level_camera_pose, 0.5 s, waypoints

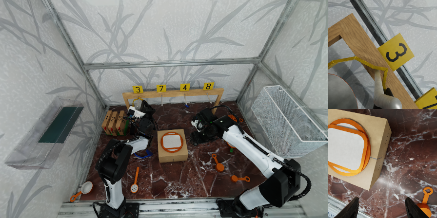R 159 691 354, -29 94 17, 92 22 32, 63. L -139 585 560, -27 -28 92, 55 -83 -9, 5. Camera 869, -2 76 65, 100 3 0
R540673339471594517592522532063 L465646390473472592555417491005

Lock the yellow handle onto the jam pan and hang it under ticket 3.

R540673339471594517592522532064 L465648390473473592554416491000
